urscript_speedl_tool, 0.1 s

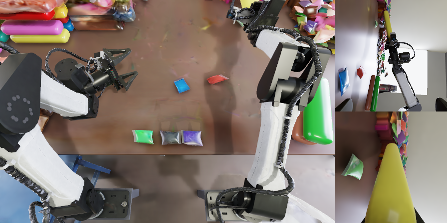R 363 416 668, 19 24 95, 5 -97 24, 33. L -126 406 371, 79 1 61, -5 -99 9, 93. Camera 549, 0 91 42, 100 0 0

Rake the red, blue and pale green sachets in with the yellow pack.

speedl(in_tool([-0.002, -0.006, -0.002, 0.00, 0.00, 0.00]), a=5) # right
rq_move(255) # right
speedl(in_tool([0.000, 0.000, 0.000, 0.00, 0.00, 0.00]), a=5) # left
rq_move(0) # left
